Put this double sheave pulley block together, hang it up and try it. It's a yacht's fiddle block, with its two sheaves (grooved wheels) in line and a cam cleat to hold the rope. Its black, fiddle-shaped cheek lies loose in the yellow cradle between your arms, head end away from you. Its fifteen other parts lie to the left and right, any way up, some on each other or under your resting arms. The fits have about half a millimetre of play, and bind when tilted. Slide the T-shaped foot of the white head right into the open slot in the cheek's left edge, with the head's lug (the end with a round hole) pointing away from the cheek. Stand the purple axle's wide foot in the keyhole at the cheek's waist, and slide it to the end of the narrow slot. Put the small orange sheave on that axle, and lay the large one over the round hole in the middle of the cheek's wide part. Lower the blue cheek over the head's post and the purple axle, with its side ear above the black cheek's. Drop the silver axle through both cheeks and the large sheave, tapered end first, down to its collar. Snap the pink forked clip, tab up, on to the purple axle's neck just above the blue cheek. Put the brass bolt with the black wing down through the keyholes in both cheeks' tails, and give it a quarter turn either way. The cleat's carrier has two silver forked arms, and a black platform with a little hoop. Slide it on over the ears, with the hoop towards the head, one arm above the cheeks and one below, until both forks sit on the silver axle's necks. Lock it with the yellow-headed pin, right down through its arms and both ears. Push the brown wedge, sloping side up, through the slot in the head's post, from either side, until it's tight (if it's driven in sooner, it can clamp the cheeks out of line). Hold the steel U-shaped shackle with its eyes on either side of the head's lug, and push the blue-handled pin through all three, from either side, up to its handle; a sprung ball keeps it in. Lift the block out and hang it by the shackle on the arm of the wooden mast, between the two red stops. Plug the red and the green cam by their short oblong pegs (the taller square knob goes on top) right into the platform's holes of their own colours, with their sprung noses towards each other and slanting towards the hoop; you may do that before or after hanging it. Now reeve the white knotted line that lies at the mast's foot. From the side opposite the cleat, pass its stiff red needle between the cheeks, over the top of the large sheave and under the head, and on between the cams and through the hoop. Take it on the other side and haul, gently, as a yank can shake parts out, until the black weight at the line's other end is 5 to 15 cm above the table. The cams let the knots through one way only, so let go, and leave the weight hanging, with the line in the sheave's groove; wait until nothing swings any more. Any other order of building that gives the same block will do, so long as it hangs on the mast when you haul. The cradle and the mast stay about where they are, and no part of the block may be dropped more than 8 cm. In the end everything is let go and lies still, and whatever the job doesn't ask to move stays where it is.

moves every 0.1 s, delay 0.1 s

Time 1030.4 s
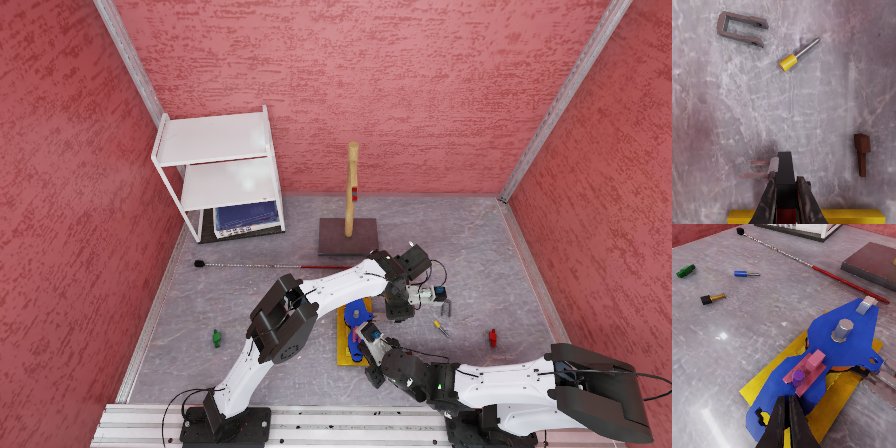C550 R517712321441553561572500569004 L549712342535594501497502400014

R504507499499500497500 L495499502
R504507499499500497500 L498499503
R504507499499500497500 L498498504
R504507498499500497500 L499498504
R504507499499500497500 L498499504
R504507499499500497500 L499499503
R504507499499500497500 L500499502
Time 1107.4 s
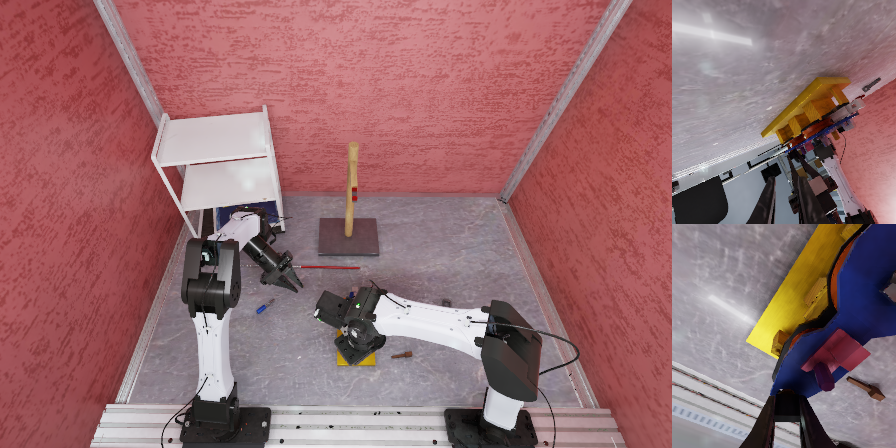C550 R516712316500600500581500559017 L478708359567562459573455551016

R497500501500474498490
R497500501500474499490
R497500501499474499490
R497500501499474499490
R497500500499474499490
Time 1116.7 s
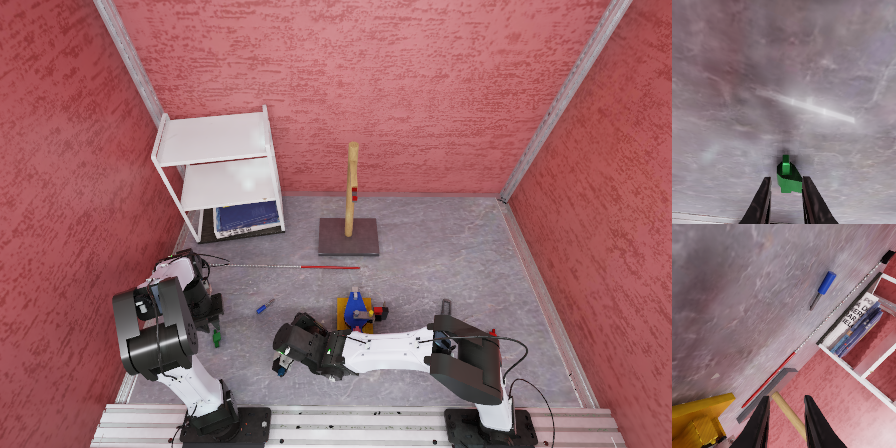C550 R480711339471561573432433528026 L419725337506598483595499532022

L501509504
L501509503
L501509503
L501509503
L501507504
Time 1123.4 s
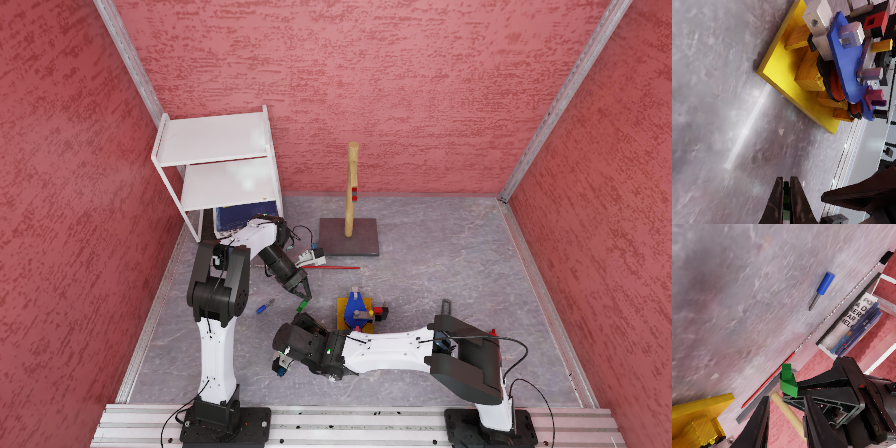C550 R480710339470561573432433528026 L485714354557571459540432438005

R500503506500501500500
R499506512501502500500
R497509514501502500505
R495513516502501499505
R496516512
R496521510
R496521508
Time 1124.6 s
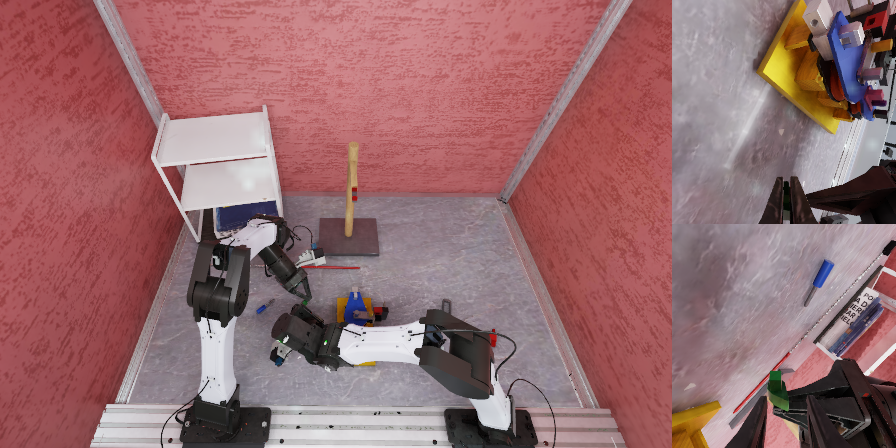C550 R478712345471559575432432528030 L485714354557571459540432438005

R497518505
R497516503
R497516502
R498516502
R499516502
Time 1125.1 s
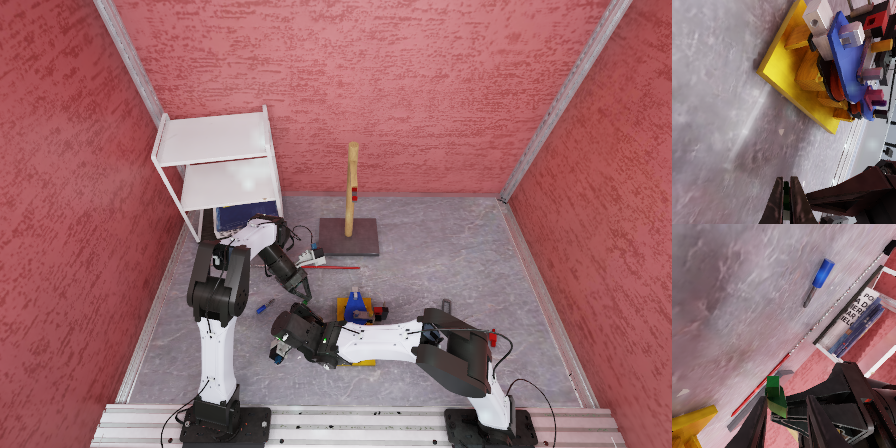C550 R477712347470559575433431527030 L485714354557571459540432438005

R500515502
R500508501
R500502501
hold
hold
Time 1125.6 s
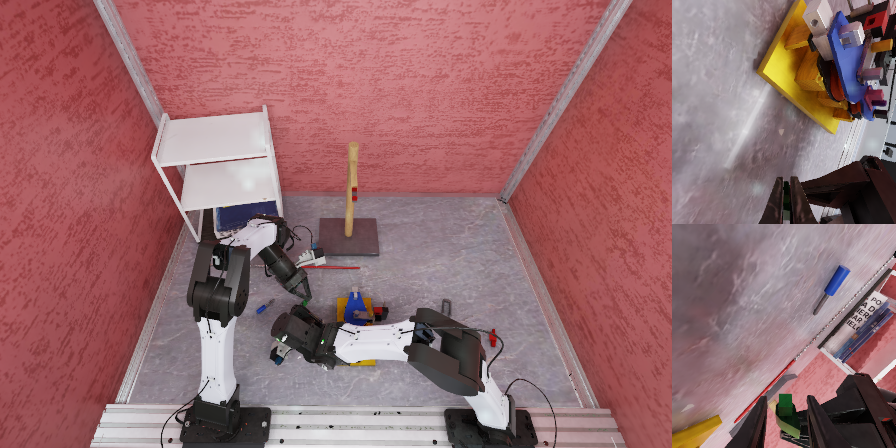C550 R477716347471560575432433528030 L485714354557571459540432438005

R500500500500501500470
R501500500500501500470
R501500500500500500488
R500499500500500500491
R500499500500500500491
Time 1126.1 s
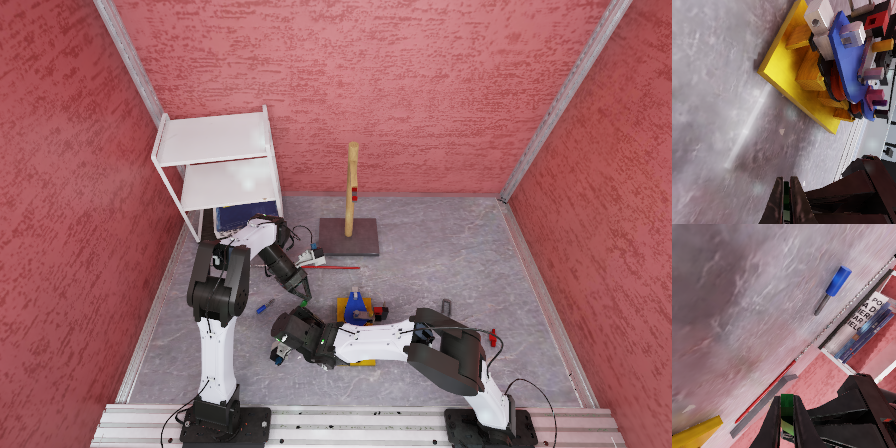C550 R477717347472560574431433528009 L484714354557571459540432438005

R500498500500500501491
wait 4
L500500500500500500514
L500500500500500500509
L500500500500500500507
hold
hold
hold
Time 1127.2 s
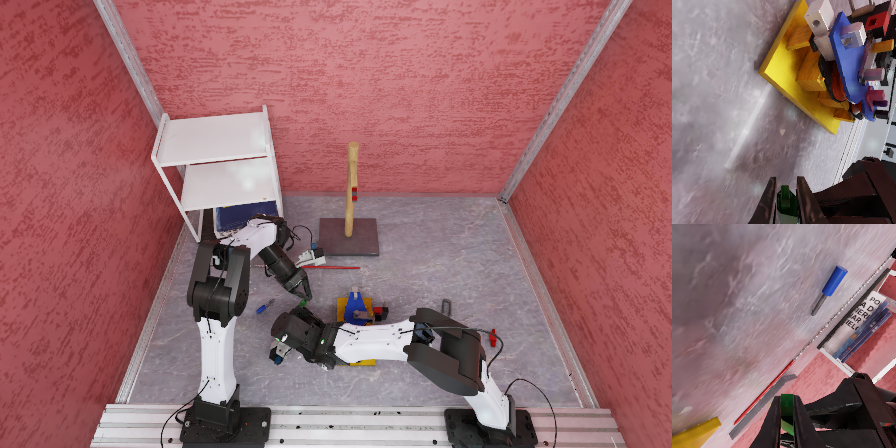C550 R476716347471560575432432528009 L484714354557572459540433438015

hold
L496496502
L492492505500499500500
L488487507
L486482510
L488485507
L493490502
R513491496496503502491 L497495498
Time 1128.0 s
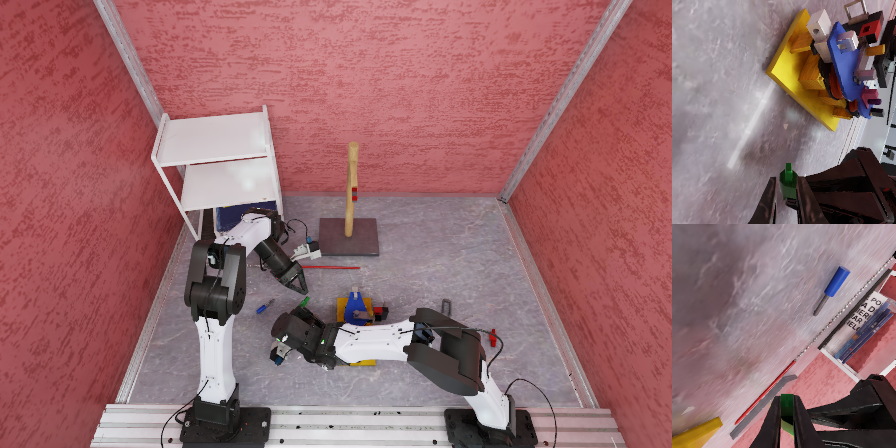C550 R477717347471560575432432528009 L482710357557572461542433438015

R525484493492506504492 L498496498
R533477490489509507491 L498496500
R535474489488511509492 L498496500
R537479488486512509492 L499497501
R537487487485512506491 L499498501
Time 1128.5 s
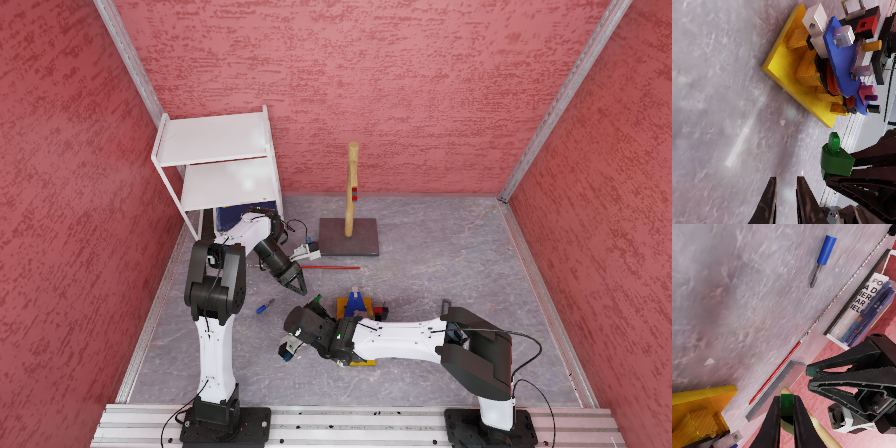C550 R488706344471564571441430540009 L481710356557572459541433438015

R539490487484514506491
R540490487483515506491
R534493488485514504491
R534494488484516505491
R535496488483517505491
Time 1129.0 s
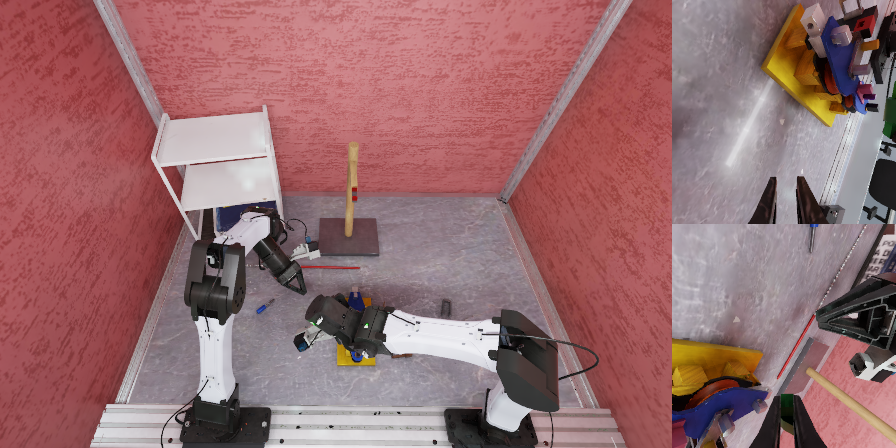C550 R500698341475572565454432557009 L481709356557571459540432438015

R535497489481520506491
R534497491481522507491
R528501492481523507491
R523502493482523507491
R518500495483524507491
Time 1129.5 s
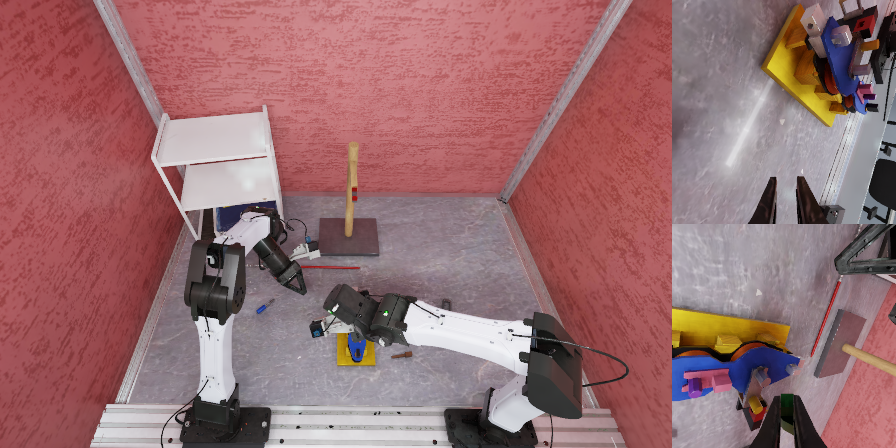C550 R513697339484582555475443578009 L481709357557571459540432438015

R516499497484525508491
R514498498484525508491
R514501498484525507491
R514502497484526506491
R514504496484526505491
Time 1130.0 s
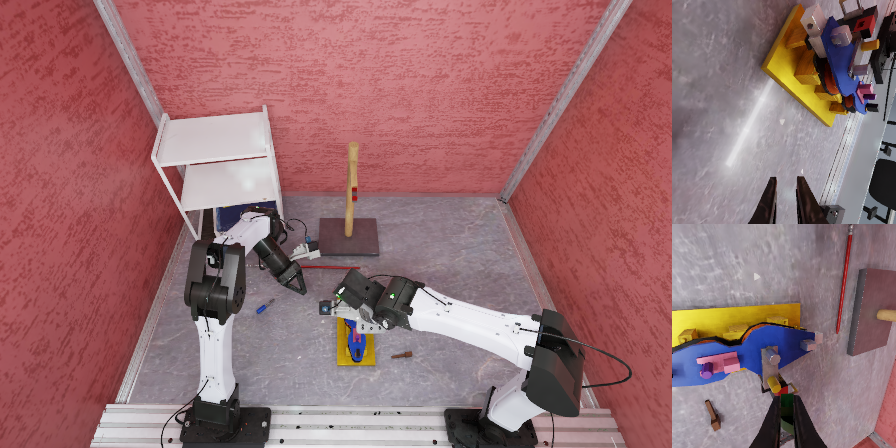C550 R520696339490590542509458590009 L481709357557571459540432438015

R514506496484526504491
R514508497484526503491
R514509497484526502491
R513508497485527502491
R513507496485527501491 L504495498505503497500
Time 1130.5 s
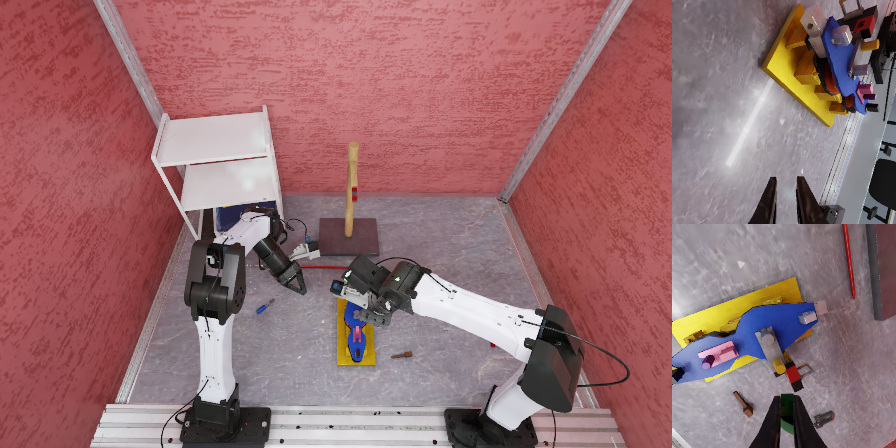C550 R526696340494595532536472589009 L481709357557571459540432438015

R512507496485527501491 L509489496510506495500
R513507497485527501491 L518489491515509491500
R513507497485527500491 L525487486520511488500
R513507496486528500491 L533484484523513485500
R512507496486528500491 L536484486525513483500
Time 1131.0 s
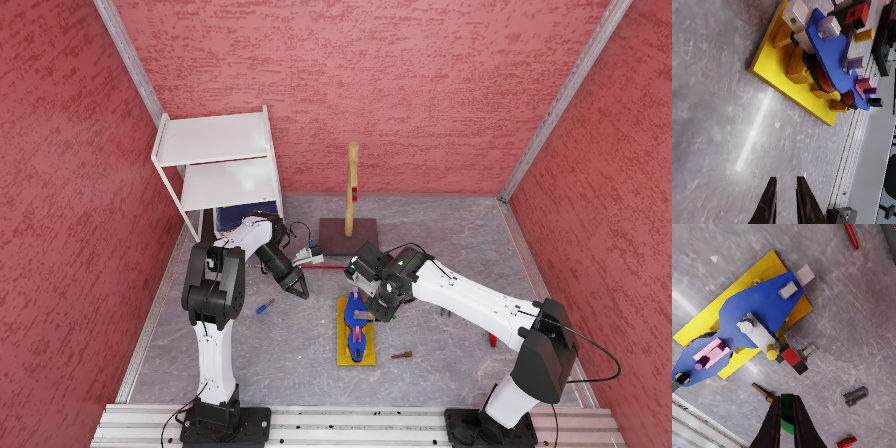C550 R532697341499598518566487574009 L485709352557572462530438428015

R513506495486528499491 L536486489526513482500
R513506496485528499491 L535488490525513482500
R512506496486528499491 L535487491525513481500
R512506496486528498491 L536486491525513480500
R512505495486527498491 L536485490525514479500
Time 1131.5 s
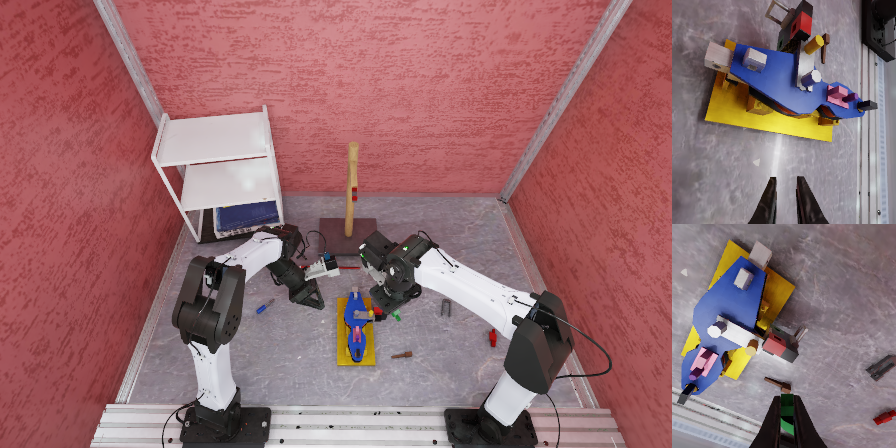C550 R537697342500600506587497549009 L496708345563571469508454412015

R512505495486527498491 L536484490525515479500
R512505495485528497491 L536484490524515479500
R511505496485528497491 L535484489523515478500
R505507503485528497491 L534483489523515478495
R501509509485528497491 L534482489522515478495
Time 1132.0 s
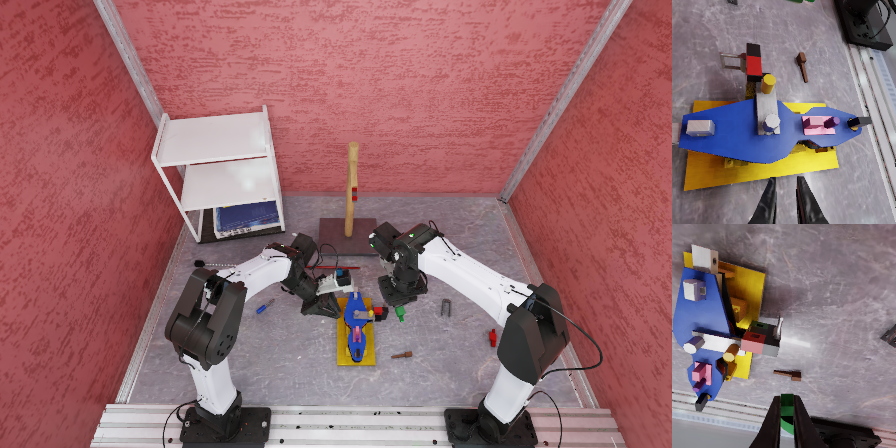C550 R541698343499600495598502521009 L506708339570566471487473405013

R490512518487521497491 L530483491520513480500
R482515523490514496491 L526484492517511482500
R480515521492508496491 L520485494515509484500
R480518519493505496491 L516494496512507486500
R480520516493502496491 L513503497510506488500
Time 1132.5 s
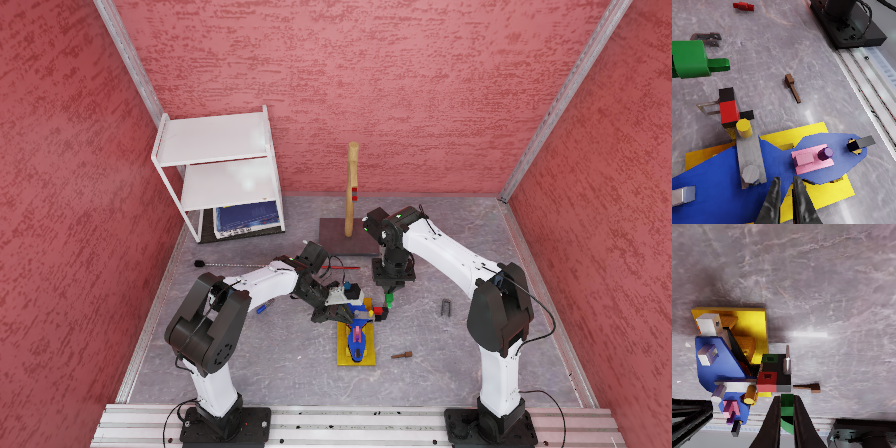C550 R535702355497599488600503500009 L514708335576559472471491405009

R484525511493501496491 L510501497508505490500
R489530504493501496491 L509498498506504492500
R495532496493501496491 L507496498504503493500
R496530496495501498491 L506496496503503494500
R497530495496501498491 L505496495502503495500
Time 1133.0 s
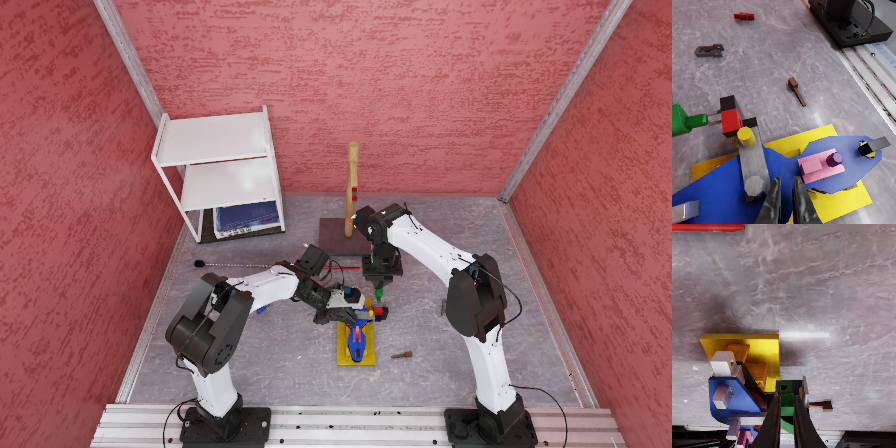C550 R532709360498599486600502499009 L515710336578557473469498405009

R498526494495501497491 L505497495502503495500
R497522495496501498491 L504496496501502496500
R497521495496501497491 L503496497501501497500
R499523494495500497491 L502497499
R499524493495500497491 L501497500
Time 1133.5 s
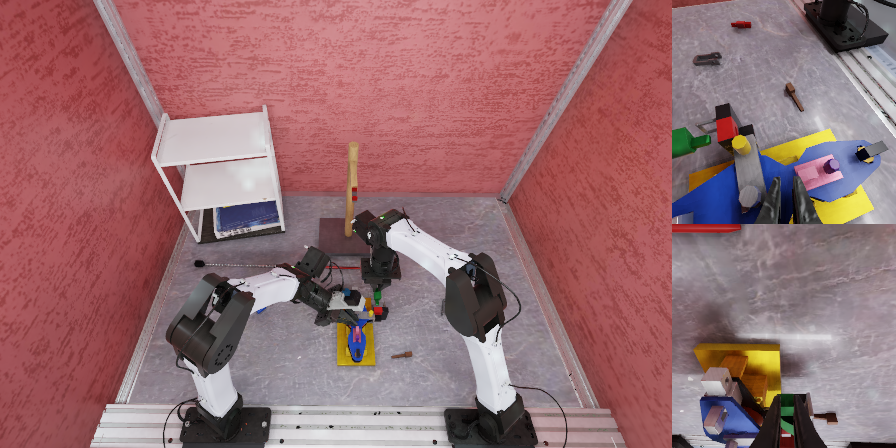C550 R531713361497599487600503499009 L516710335579555472467500406009

R500525492495500497491 L500497500
R500525492495500497491 L499498500
R499522493495500497491 L499498500
R499518494495500497491 L499498500
R499516493495500497491 L500497501
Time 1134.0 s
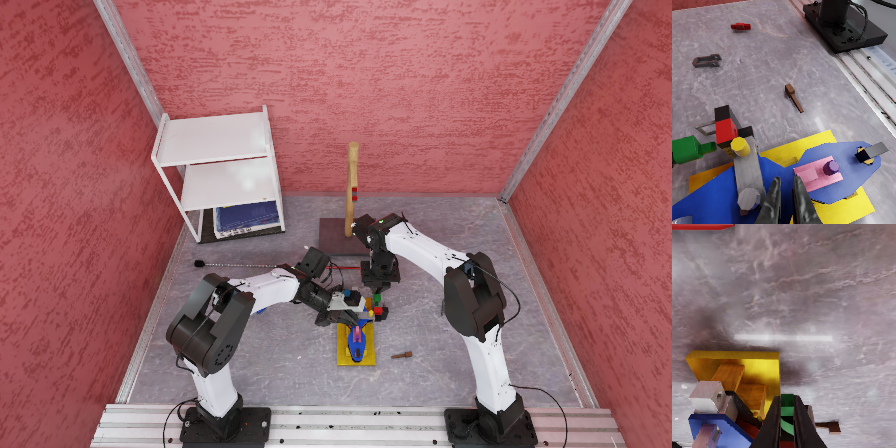C550 R531716361497599487600503499009 L516709334579554472467500406009

R500515492494500496491 L500498500
R500515492494500496491
R500515492494500496491
R500511492495500497491
R500503495497501498491
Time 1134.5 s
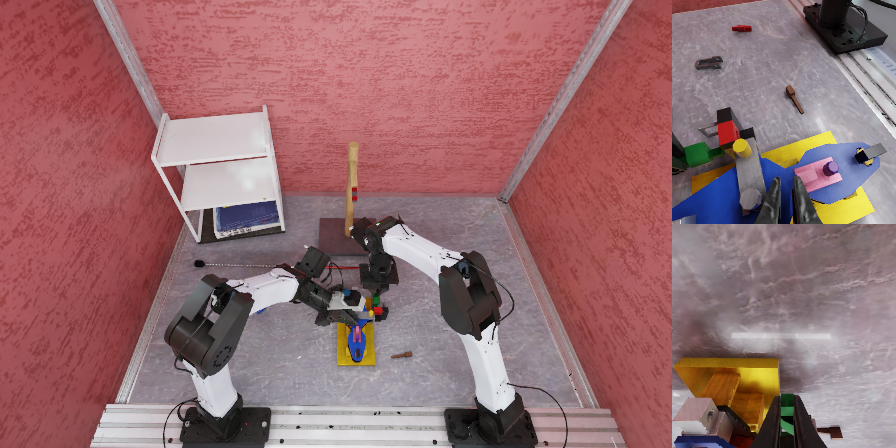C550 R531720360499599484600501499009 L517709335580554472467501406009

R500497497
R501497499
R500498500
hold
hold
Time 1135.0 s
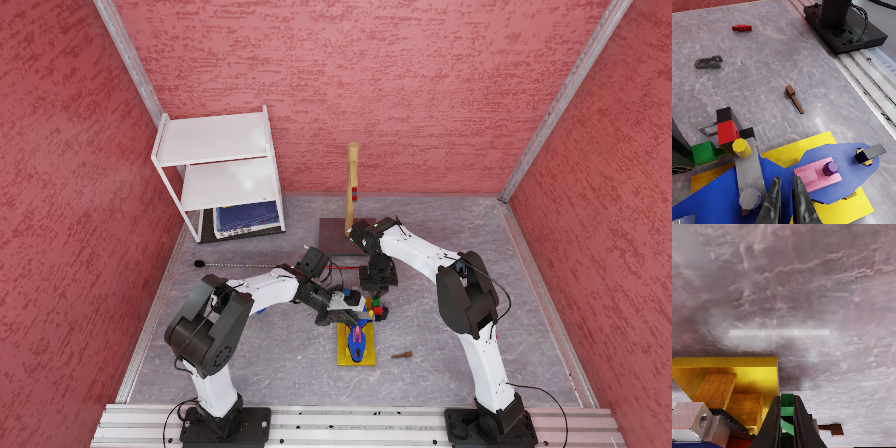C550 R531720359500598482600500498009 L516709335580554472467500406009

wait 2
L500504501
L500508501
L499509503500499500500
L499510504
L499510505499498501500
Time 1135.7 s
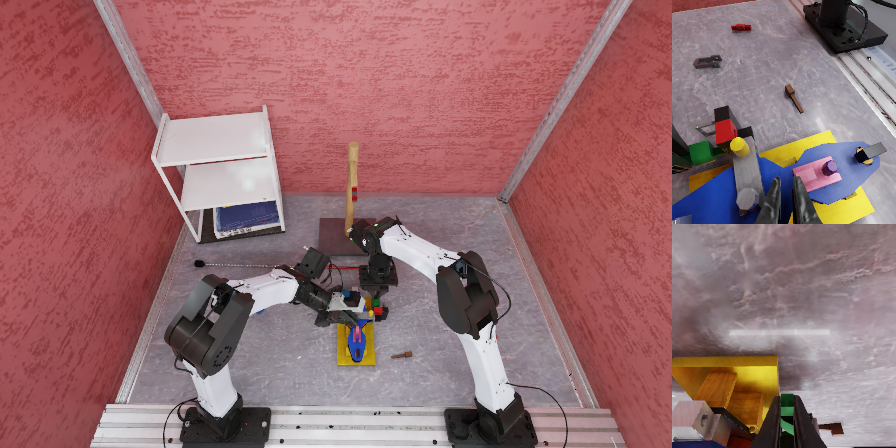C550 R531720359500598482600500498009 L516710334580554473467501406009

L499511504
L498513503498498502500
L497514502498499503500
L497515502498499504500
L496515502498499504500
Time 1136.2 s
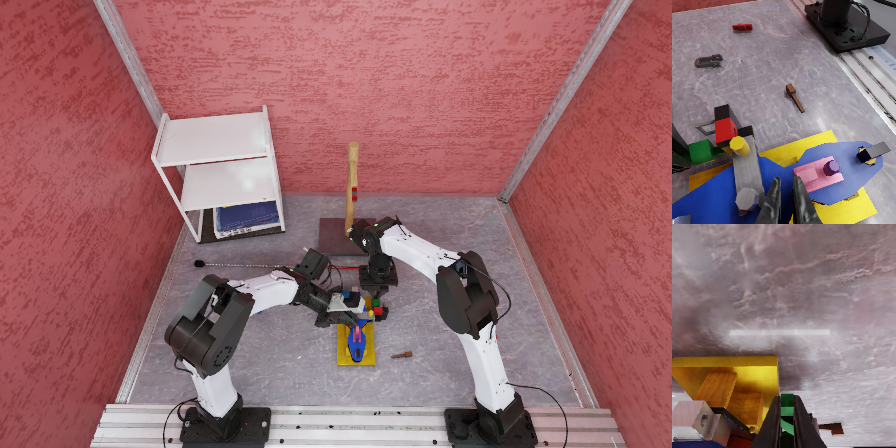C550 R531720359500598482600500498009 L516710334580554473468501405009

L496516502498498505500
L495517501498498505500
L496516501498499505500
L496514502498499504500
L497512503498499503500
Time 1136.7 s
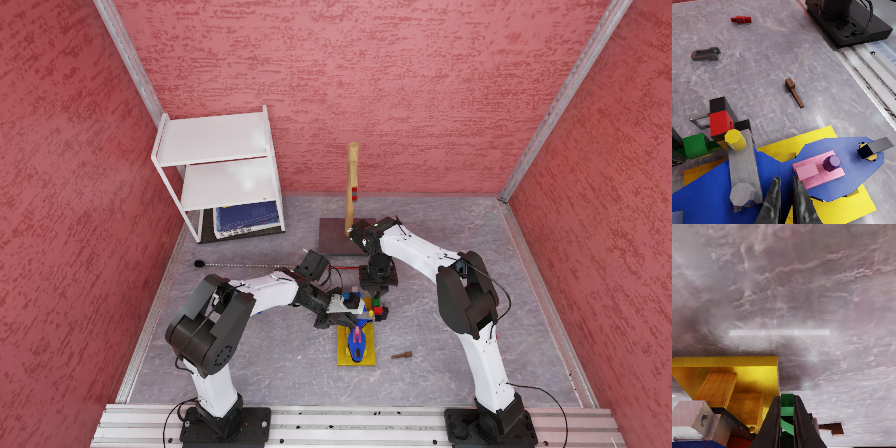C550 R531720359500598482600500498009 L516712334579555474468500405009

L498511503498499503500
L498511502498499503500
L498511502498499503500
L498510502499499503500
L498510502499499503500
L497510502499499504500
L497510501499499504500
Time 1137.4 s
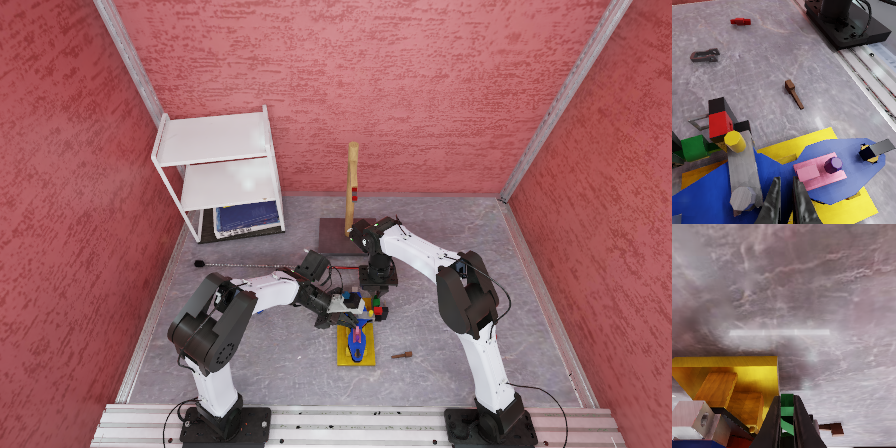C550 R531720359500598482600500498009 L516712334580554472468499405009

L496509501500499504500
L496509501500499504500
L496509501500499504500
L496509501501499504500
L496509501501498504500
L496509501501498504500
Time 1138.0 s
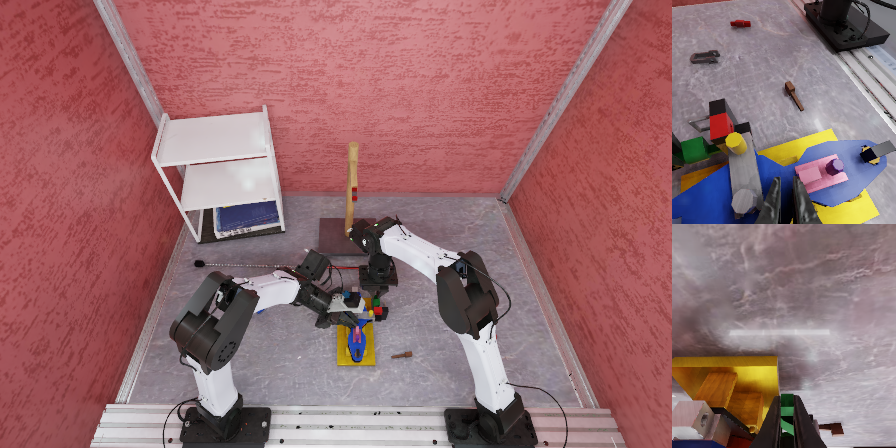C550 R531720359500598482600500498009 L517712334580553472467499405009

L495509501500498505500
R501500501500500501491 L495509500500499505500
L495509501501499504500
R501500501500499502491 L496508501501499504500
R501500500500499503491 L496508501501499504500
R501500499500498503491 L496508501501498504500
R501500498 L496508501501498504500
R502499497 L496508501501498504500
R503499498 L495509500500499504500
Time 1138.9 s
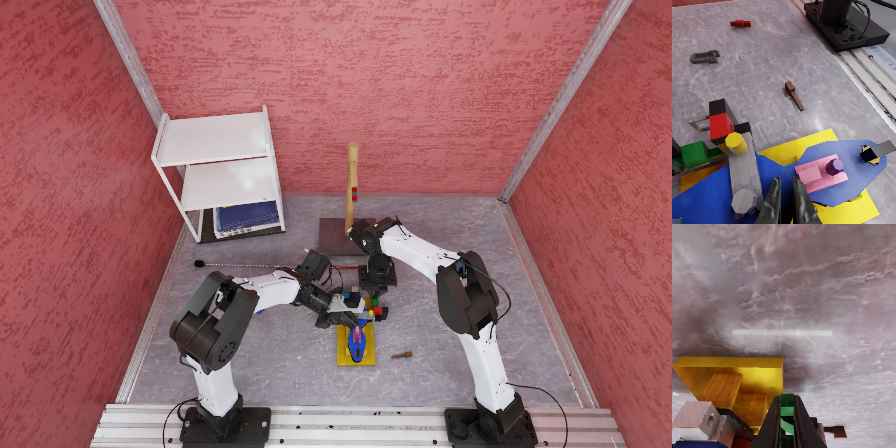C550 R530721359498598482600502499009 L517712334580553472467499405009

R503499498 L495509500500499504500
R503497498 L495509500500499504500
R502496500 L496508501501498504500
R501495501 L496508501501498504500
R500494501 L496508501500498504500
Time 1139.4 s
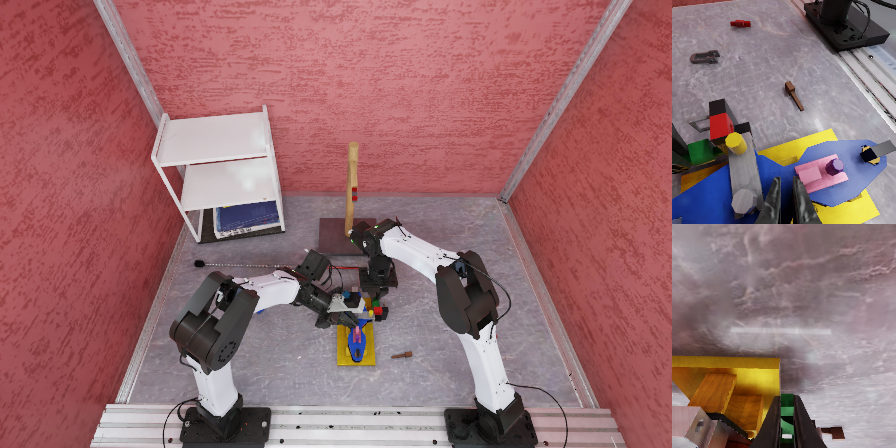C550 R531722358498598481600502501009 L517712334580553472467499405009

R500495501 L495509500500499504500
R500497500 L495509500500499504500
L495509501500499504500
L496508501501498504500
L496508501501498504500
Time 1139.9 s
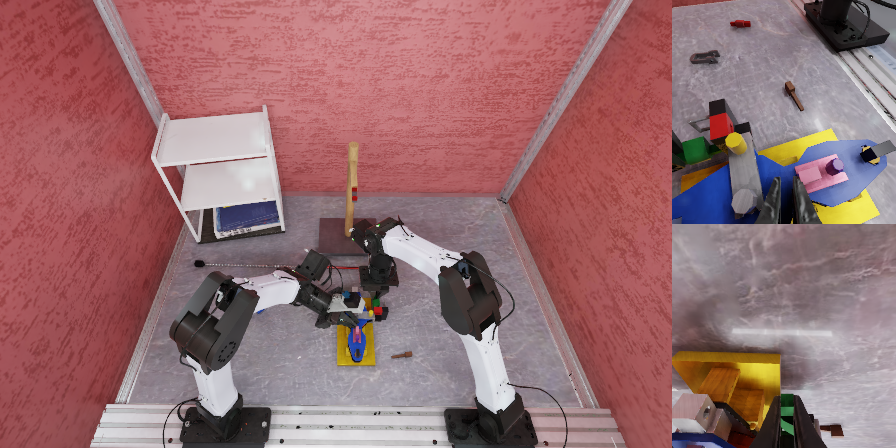C550 R531720358497598482600503501009 L517712334580553472467499405009

L496508501500498504500
R499501500500501498491 L495509500500499504500
R499501499500501497491 L495509500500499505500
R499501498 L495509501500498504500
R499500498 L496508501500498504500
R500500498500501499491 L496508501500498504500
R500500497 L496508501500499504500
R499500497 L496508501500499504500
R499499497500500500491 L496508501501498504500
R498499496 L496508501500498504500
R499499494 L496508501500498504500
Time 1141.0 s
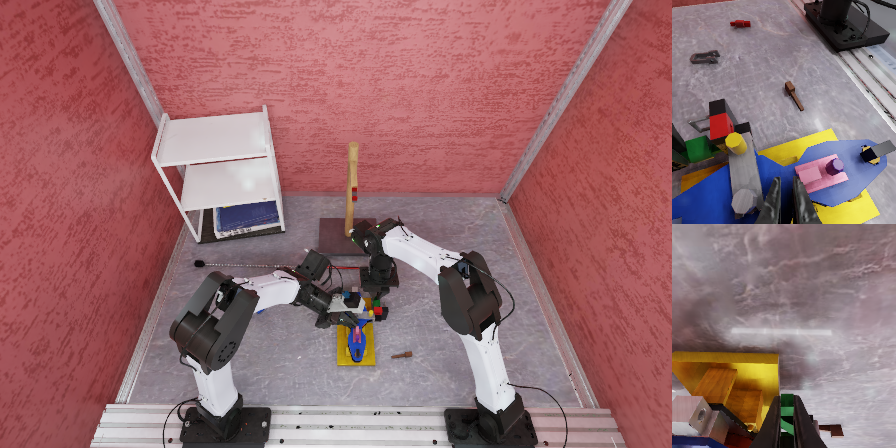C550 R531720358498598482600502500009 L517712334580553472467499405009

R498498493500500499491 L495508501500499504500
R499497491 L495509501500499504500
R499498491 L496508501501498504500
R499498492 L496508501500498504500
R499498492 L496508501500498504500
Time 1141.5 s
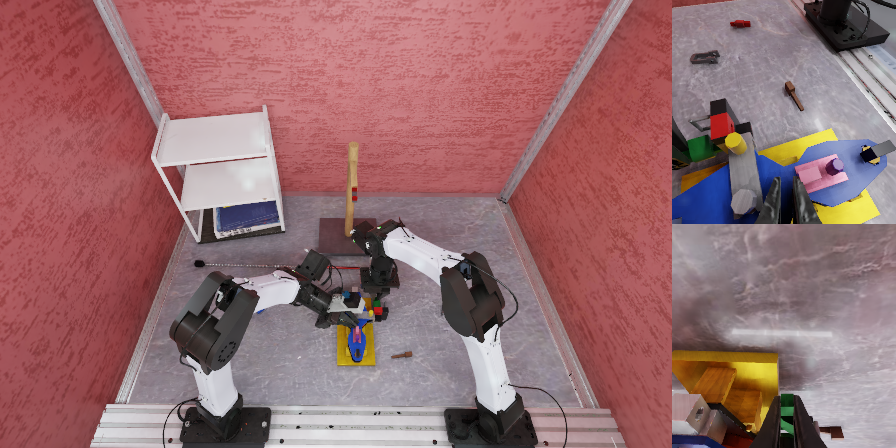C550 R531720358497599483600503501009 L517712334580553472467499406009

R499498492 L495508501500498504500
R499498492 L495509501500498504500
R499498492 L496508501500499504500
R499498492 L495508501500498504500
R499499492497500499491 L496508501500498504500
R499499492496500500491 L496508501500498504500
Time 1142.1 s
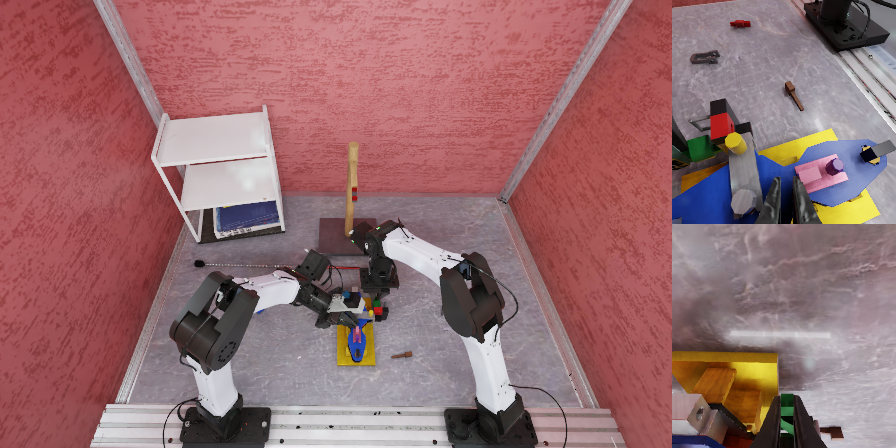C550 R531720358498599485600502501009 L517712334580553472467499406009

R499499492496500500491 L496508501500498504500
R499499492496500500491 L495509501500498504500
R499499492496500500491 L495508501500498504500
R500499493496500500491 L495509501500498504500
R500499493496500500491 L495509500500498504500
R500499493497500500491 L495509500500498504500
R500500493497500500491 L495509500500498505500
R501501503 L495509500500498505500
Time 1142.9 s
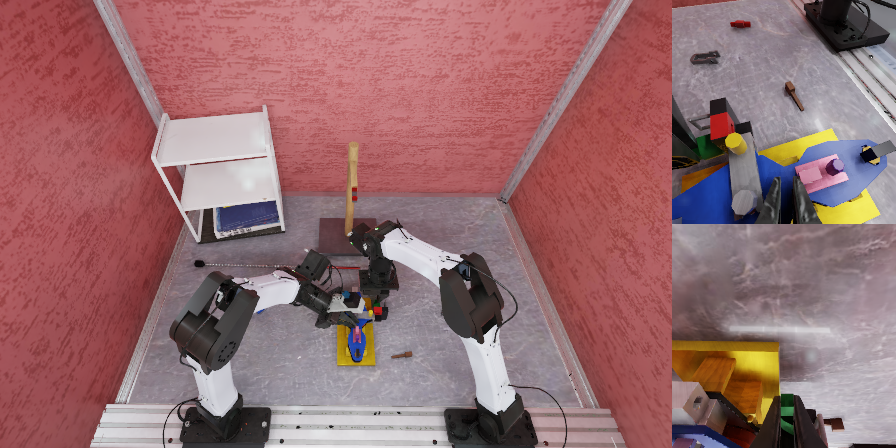C550 R531720355499598481600501501009 L517712334580553472467499406009

R501501503 L495509500500498505500
R501501503 L496509501500498505500
R501501503 L496509501500498504500
R501501503 L496509501500498504500
R501501503 L496508501500498504500
R500501503 L495509500500498505500
R500501503 L495509500500498505500
R500501503 L495509500500498505500
R500501503 L496508501500498504500
R501501502500500500509 L496509501500498504500
R502501501500501500500 L496508501500498504500
R501501499 L495509501500498505500
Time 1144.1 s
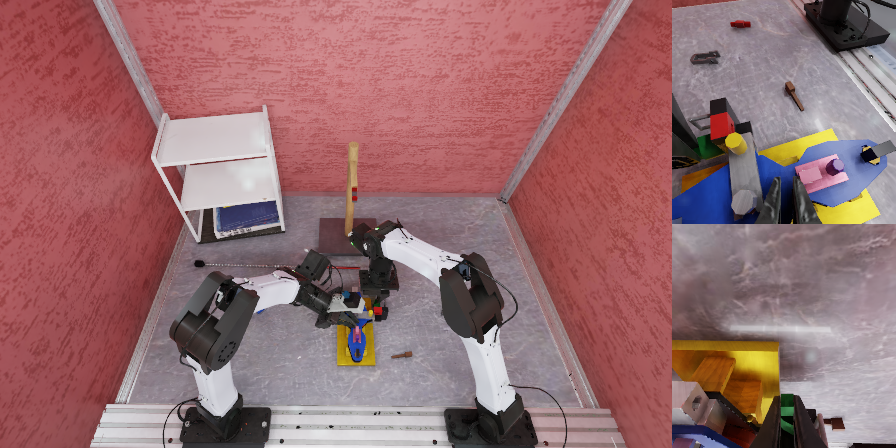C550 R531720355498598481600502500009 L517712334580553472467499406009

R499500496 L495509500500498505500
R500500495500500500500 L495508501500498504500
R500499496500500499500 L496508501500499504500
R500498496 L496508501500499504500
R500498494 L496508501500498504500
